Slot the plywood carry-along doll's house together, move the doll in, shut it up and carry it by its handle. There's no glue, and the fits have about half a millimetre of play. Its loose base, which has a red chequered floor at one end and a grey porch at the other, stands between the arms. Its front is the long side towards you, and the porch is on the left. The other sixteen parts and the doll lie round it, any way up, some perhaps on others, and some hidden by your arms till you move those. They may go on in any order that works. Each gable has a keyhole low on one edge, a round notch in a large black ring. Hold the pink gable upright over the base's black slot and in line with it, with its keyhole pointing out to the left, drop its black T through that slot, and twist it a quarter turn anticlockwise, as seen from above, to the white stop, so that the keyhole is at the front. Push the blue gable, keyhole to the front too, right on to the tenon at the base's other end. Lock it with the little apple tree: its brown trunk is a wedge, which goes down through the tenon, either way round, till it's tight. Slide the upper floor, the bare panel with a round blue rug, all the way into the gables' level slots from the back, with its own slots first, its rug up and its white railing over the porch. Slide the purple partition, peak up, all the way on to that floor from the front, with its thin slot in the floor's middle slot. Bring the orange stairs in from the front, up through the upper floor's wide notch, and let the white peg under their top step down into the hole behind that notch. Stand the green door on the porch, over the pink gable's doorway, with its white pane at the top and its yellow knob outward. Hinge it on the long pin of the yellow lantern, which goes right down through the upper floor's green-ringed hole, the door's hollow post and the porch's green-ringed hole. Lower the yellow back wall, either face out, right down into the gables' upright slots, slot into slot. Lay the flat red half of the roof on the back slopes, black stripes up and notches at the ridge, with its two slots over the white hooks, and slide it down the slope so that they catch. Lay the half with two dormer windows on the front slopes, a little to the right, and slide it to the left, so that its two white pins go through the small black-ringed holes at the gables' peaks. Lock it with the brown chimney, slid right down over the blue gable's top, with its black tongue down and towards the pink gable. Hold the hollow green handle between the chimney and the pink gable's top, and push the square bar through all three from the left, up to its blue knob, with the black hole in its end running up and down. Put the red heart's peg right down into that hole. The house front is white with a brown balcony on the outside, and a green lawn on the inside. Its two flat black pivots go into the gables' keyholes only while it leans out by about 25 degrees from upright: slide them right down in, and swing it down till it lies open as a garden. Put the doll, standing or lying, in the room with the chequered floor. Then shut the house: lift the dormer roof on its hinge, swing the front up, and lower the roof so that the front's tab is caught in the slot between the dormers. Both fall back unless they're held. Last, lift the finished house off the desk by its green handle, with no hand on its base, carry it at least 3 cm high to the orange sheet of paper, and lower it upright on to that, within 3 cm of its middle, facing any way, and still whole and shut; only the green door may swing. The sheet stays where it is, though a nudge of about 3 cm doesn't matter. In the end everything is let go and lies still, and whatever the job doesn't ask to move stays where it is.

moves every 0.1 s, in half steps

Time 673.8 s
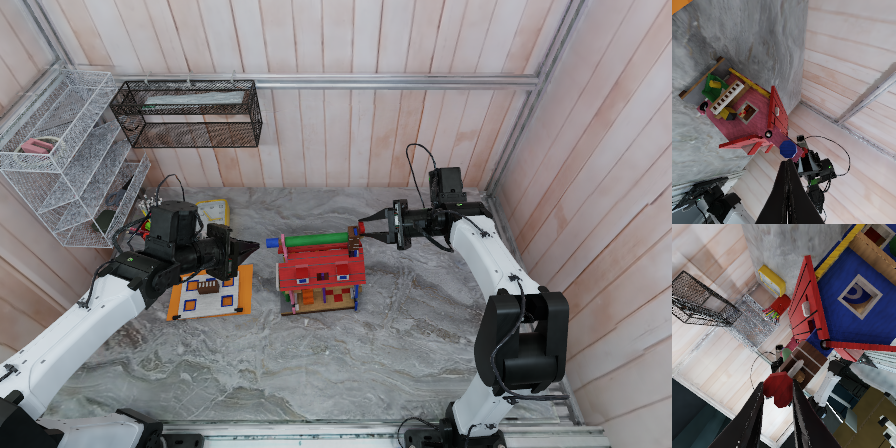C550 R514652378409536521508565424027 L459655370561554558511422561003

R501508504
R502508502
R502508502
R500506502
R500506502
R500506502
R500506502
R502506502
R500506500
R500506500
R500506500
R500506500
R500506500
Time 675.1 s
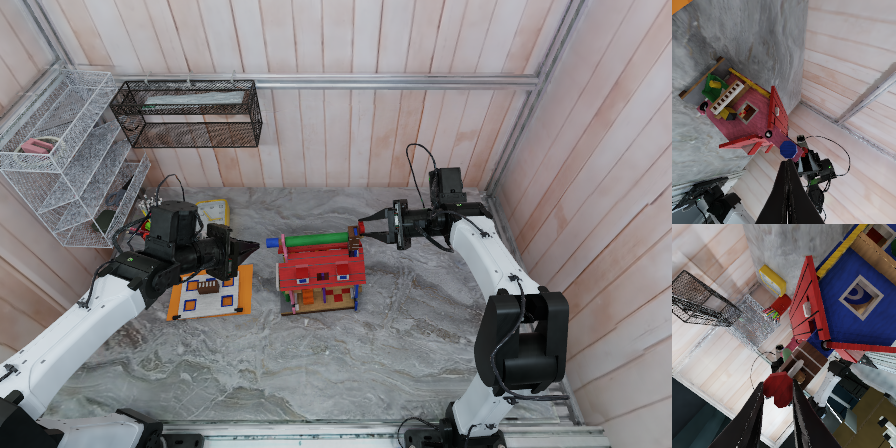C550 R514652378409536521508565424027 L459655370561554558511422561003

R502506500498502500514
R500506500498502500511
R500506498496502499508
R501510496492500498500
R501510496492500498500
